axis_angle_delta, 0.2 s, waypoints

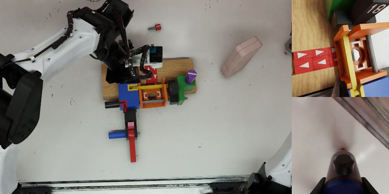R 415 -476 80, -1 1 -100, -76 -65 0, 50. L 301 -13 58, -27 -50 -82, -96 9 26, 0. Camera 0 0 854, 31 -5 -95, -3 -100 4

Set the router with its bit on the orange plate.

right position: 0.0 0.0 0.0; rotation: 0.36 0.93 0.08 0.1; gripper: 0.7
left position: -1.0 -0.1 -0.3; rotation: 0.48 0.88 -0.09 2.1
